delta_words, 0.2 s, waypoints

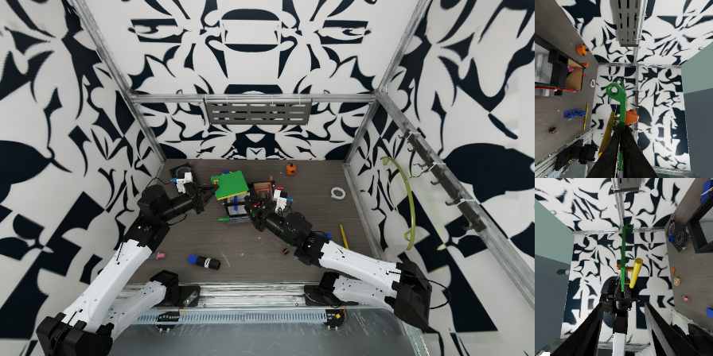R -57 557 346, -80 -7 60, -8 100 0, 52. L -171 544 399, 79 8 61, 9 -100 2, 6. Camera 891, 1 77 63, 100 -1 0

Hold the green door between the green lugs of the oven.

R right 5 down 9 away 9 tipnear 1 cw 2 close 1 L right 2 up 1 near 5 tipaway 1 cw 1 tipleft 1 close 6
